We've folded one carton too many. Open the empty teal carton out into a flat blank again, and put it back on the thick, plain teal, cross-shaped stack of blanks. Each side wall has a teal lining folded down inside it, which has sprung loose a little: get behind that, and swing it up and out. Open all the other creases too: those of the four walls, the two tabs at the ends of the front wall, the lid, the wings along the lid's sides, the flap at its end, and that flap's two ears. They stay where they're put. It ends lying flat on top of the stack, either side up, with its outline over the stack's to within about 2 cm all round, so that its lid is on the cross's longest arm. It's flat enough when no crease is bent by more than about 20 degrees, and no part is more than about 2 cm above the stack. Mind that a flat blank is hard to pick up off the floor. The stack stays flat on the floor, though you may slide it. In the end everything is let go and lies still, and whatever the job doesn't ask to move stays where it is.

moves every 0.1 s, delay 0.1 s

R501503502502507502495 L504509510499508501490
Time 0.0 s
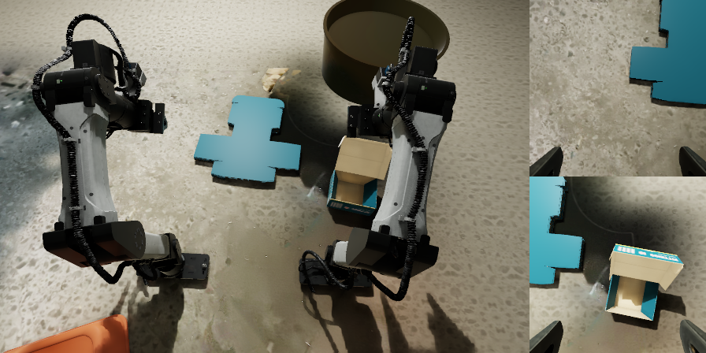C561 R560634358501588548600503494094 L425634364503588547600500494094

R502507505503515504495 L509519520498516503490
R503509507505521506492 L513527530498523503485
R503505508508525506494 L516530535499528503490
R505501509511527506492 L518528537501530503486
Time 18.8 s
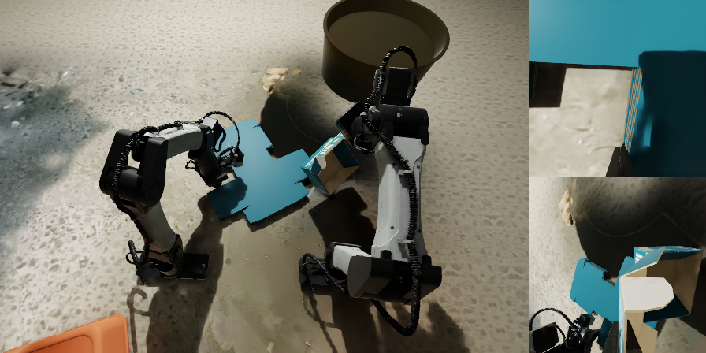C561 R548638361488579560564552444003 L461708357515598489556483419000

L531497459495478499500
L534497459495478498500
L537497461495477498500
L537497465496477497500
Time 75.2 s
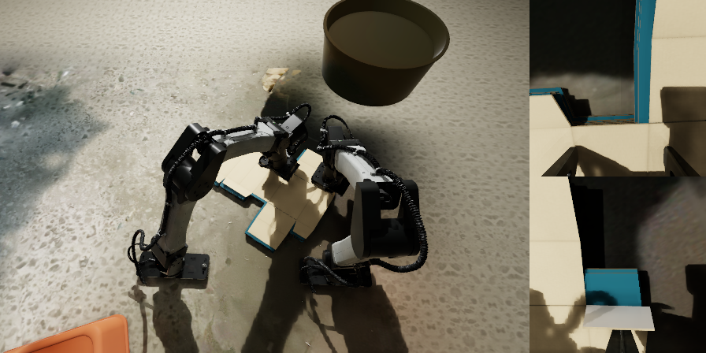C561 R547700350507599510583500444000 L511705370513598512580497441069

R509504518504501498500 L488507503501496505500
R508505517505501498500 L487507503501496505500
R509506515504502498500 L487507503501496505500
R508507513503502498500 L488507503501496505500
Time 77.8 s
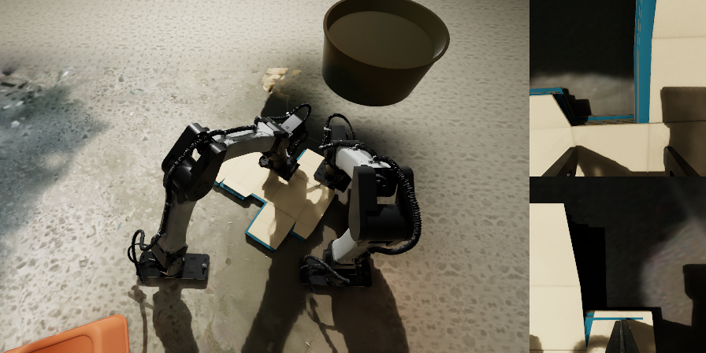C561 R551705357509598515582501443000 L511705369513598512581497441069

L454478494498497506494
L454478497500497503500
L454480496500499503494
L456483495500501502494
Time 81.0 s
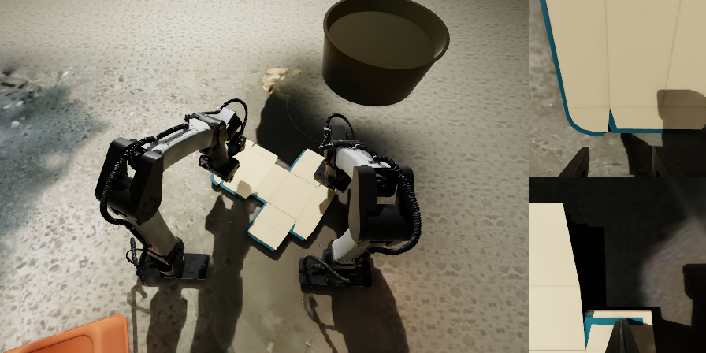C561 R551705357509598515582501443000 L465696361502600504582501443051

R503480499500500500522 L499482506501500495513
R506460499500500500522 L497463512501500491513
R512447499500500500538 L497446518502499487520
R515437504504499500523 L498439517503500486513
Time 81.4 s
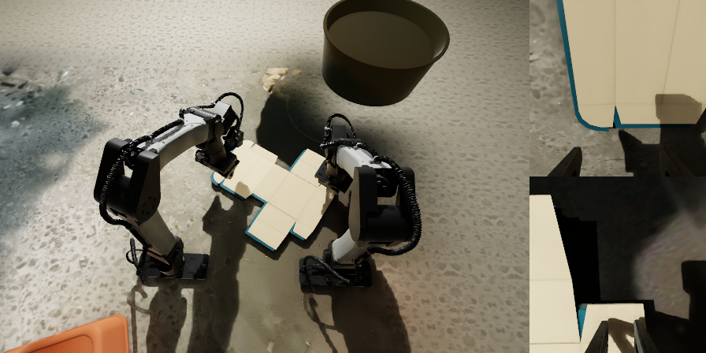C561 R552702355510599511582499442026 L464690365507600505583497445066

R519435502505498499535 L499442511500502486520
R521436497503497499523 L499446506498503486514
R517445496502496499535 L501466500496503490508
R512455497502496499524 L503488494495503494500
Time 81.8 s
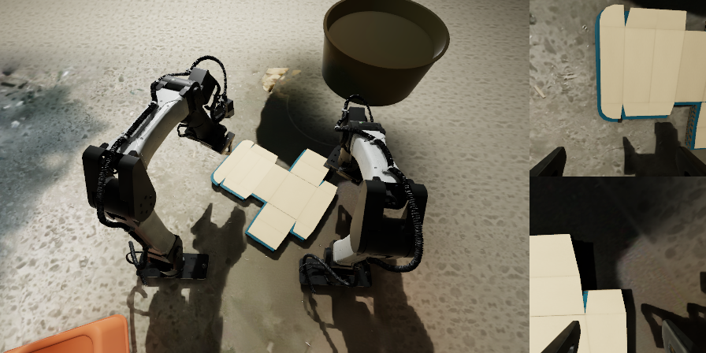C561 R560684357512598515580500440076 L463666373523596513583488446090

R506466495501495500512 L504506490493503498500
R505471496502495500500 L504510493494502499500
R505472499503496500500 L503510497496501500500
R504473502505496500500 L503509499497501500500
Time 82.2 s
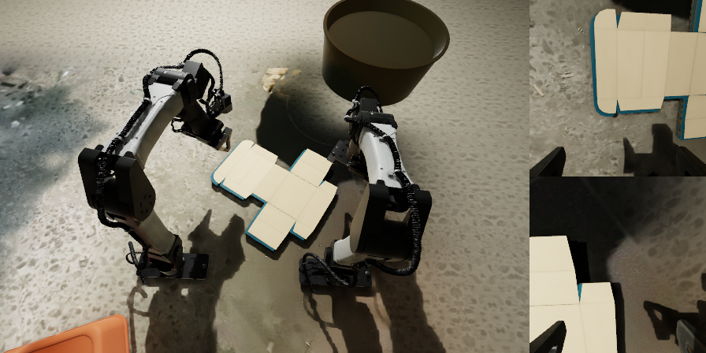C561 R561679355512599512580498441089 L463665371524596510582485445090

R503473504505497500500 L503509499497501500500
R503473504506497500500 L502509499497501500500
R503472504506497500500 L502508499
R502475504506497500500 L501505499
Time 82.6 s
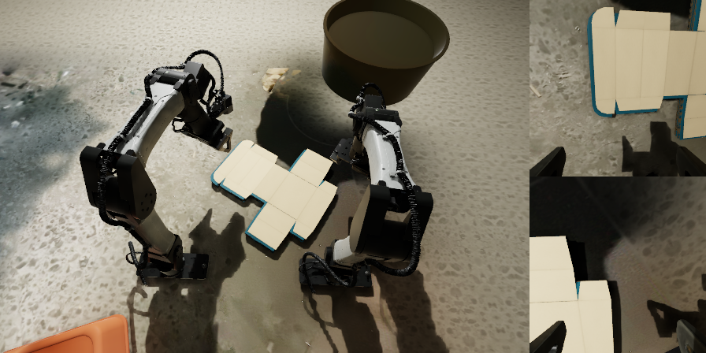C561 R563676355512599512581497441089 L463667371525597508582484444090

R501478504506497500500 L500503499
R500480504506497500500 L500502500
R499481504506497500500
R499481505506497500500
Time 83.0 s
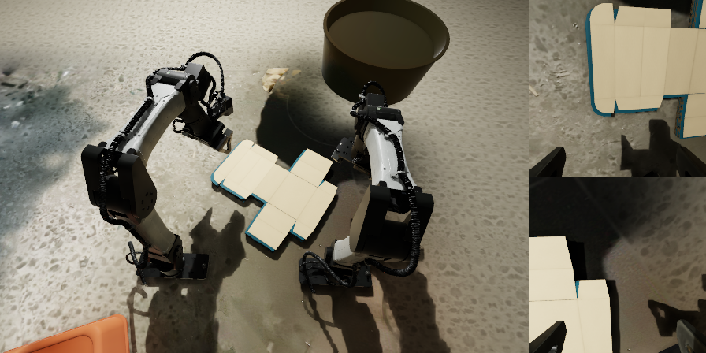C561 R563675354512599512581497441089 L463668371525597506581483445090

R499481505506498500500
R499483504506498501500
R499489502504499501500
R499496501
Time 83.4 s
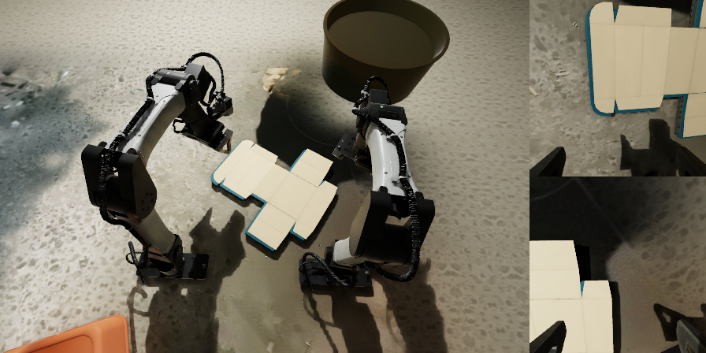C561 R563671355512598517582500442089 L463668371525597506582483445090

hold
R499501501
R500501501
R500502501
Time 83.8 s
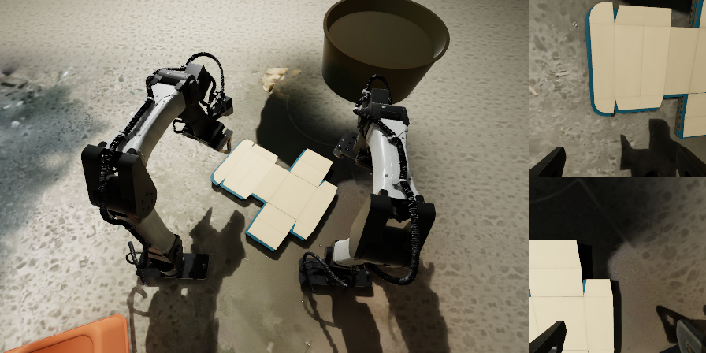C561 R563670355512598518582501443089 L463668371525597506582483445090

hold
hold
hold
hold
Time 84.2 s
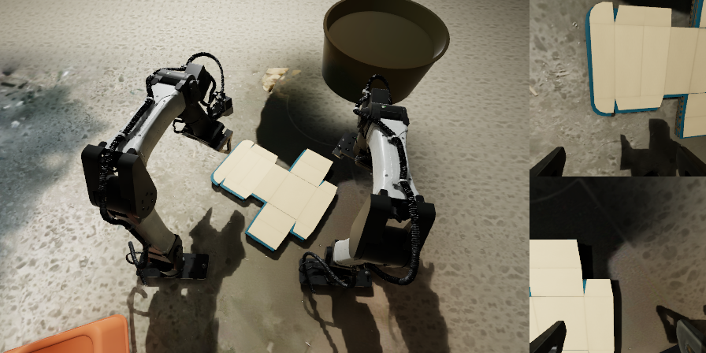C561 R563670355511598518582501443089 L463668371525597506582483445090

hold
hold
hold
hold
